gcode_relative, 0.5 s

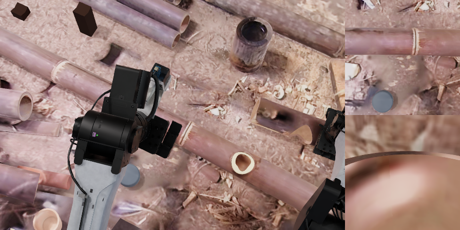R 555 -172 30, 29 4 -95, -95 -9 -30, 80. L 270 208 340, 45 0 -89, 0 -100 1, 95. Camera 35 37 1099, 33 17 -93, 45 -89 0

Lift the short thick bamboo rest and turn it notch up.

T1 G91 G1 X0.5 Y0.0 Z35.9 A0.0 B-0.1 C-0.2 S38.9
T2 G91 G1 X-1.7 Y-13.3 Z-14.7 A4.7 B-5.5 C-8.1 S94.6
